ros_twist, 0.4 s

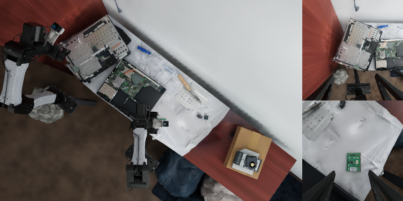R 240 -251 65, 31 -44 -84, -82 -57 -1, 79. L 271 356 302, 43 0 -90, 0 -100 0, 94. Camera 282 -170 1265, 3 2 -100, 59 -81 0

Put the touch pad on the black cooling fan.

right_twist: {linear: {x: 0.000, y: 0.001, z: -0.003}, angular: {x: 0.00, y: 0.00, z: 0.02}}
right_gripper: {position: 0.078}
left_twist: {linear: {x: 0.000, y: 0.000, z: 0.000}, angular: {x: 0.00, y: 0.00, z: 0.00}}
left_gripper: {position: 0.095}
